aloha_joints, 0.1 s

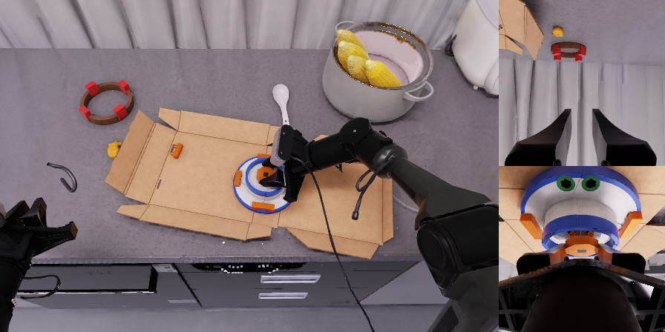R joints 14 110 -73 56 54 -100, 371 -55 59, 12 71 -70, -99 17 0, 40. L joints 8 34 -32 3 27 -3, 231 339 203, 91 16 -39, -17 98 0, 20. Camera -8 -2 711, 52 -2 -85, -3 -100 0
[0.141, 0.598, -0.566, 0.052, 0.478, -0.054, 0.23, 0.244, 1.915, -1.281, 0.982, 0.949, -1.742, 0.46]

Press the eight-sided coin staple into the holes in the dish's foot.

[0.141, 0.598, -0.566, 0.052, 0.478, -0.054, 0.22, 0.244, 1.915, -1.266, 0.992, 0.926, -1.760, 0.00]
